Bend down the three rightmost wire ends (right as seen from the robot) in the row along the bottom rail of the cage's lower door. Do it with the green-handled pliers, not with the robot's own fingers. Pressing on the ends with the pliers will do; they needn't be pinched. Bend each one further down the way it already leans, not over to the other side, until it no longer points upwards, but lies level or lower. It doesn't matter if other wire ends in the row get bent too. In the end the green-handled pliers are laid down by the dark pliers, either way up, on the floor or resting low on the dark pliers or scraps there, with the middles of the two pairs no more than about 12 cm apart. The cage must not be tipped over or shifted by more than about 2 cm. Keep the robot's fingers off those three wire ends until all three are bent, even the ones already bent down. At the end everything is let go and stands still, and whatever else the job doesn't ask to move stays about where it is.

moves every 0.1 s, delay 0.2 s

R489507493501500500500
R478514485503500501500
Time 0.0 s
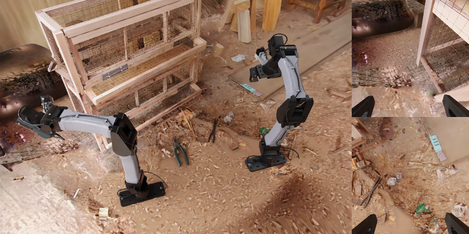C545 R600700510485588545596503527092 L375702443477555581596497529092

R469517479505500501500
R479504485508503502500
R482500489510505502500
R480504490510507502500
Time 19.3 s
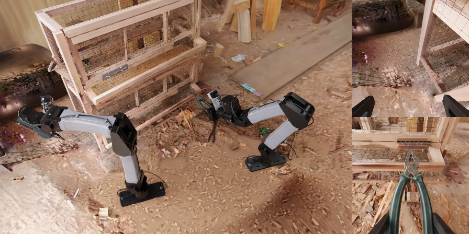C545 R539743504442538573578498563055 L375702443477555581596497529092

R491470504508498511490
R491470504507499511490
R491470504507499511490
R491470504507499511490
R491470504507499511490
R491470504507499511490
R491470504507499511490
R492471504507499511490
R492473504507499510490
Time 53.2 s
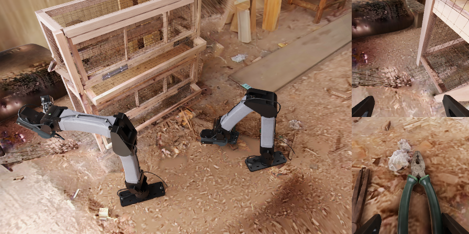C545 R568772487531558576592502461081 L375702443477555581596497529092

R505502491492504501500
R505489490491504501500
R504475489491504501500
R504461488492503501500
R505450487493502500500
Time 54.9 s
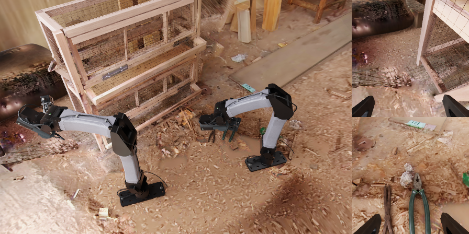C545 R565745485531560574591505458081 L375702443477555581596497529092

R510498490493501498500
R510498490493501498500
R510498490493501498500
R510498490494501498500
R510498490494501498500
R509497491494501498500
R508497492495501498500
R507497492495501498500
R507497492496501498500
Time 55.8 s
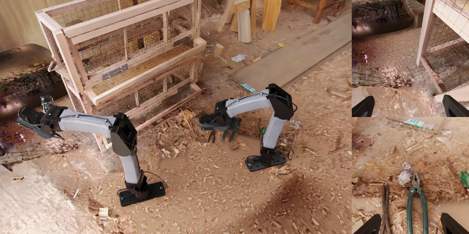C545 R566745484532561573591503458081 L375702443477555581596497529092

R507497493496501499500
R506497493496501499500
R506497493496501499500
R506497493496501499500
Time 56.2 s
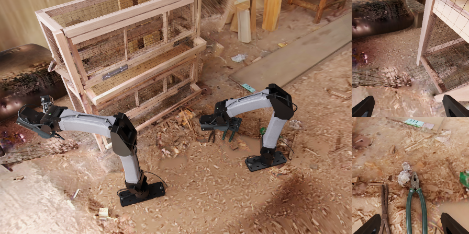C545 R566745484532561573591503458081 L375702443477555581596497529092

R506497493496501499500
R506497493496501499500
R506497493496501499500
R505497494496500499500
R504497496
R502498498
hold
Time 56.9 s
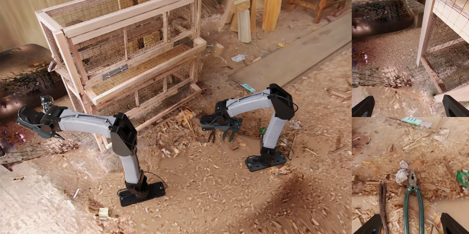C545 R567744483533562571590502457081 L375702443477555581596497529092

hold
hold
hold
hold
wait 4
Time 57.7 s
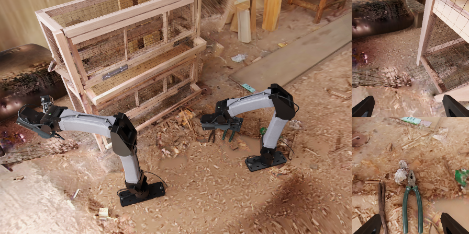C545 R567744482533563570590501457081 L375702443477555581596497529092

hold
hold
hold
hold
hold
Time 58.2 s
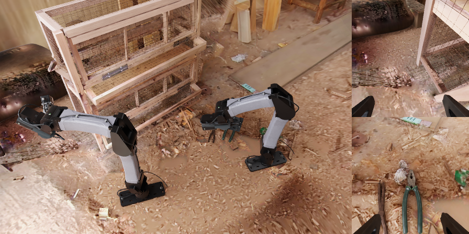C545 R567744482533563570590500457081 L375702443477555581596497529092

done
